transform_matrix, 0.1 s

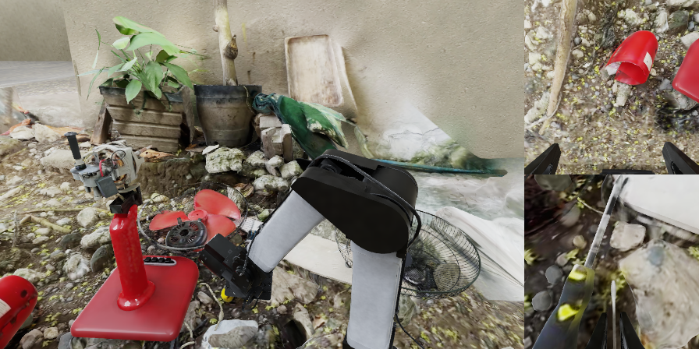R 305 -227 6, 52 -31 -80, -55 -83 -4, 14. L 273 352 310, 43 1 -90, 0 -100 -1, 95. Camera -107 -39 571, 77 -41 -49, -47 -88 0
right matrix: 0.652 -0.551 0.521 0.305 -0.460 -0.833 -0.307 -0.227 0.603 -0.039 -0.796 0.006; gripper: 0.014
left matrix: 0.901 0.004 0.433 0.273 -0.002 -1.000 0.013 0.352 0.433 -0.012 -0.901 0.310; gripper: 0.095

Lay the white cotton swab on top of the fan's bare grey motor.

right matrix: 0.677 -0.537 0.503 0.298 -0.449 -0.843 -0.296 -0.226 0.583 -0.026 -0.812 -0.002; gripper: 0.013
left matrix: 0.901 0.004 0.433 0.273 -0.002 -1.000 0.012 0.352 0.433 -0.012 -0.901 0.310
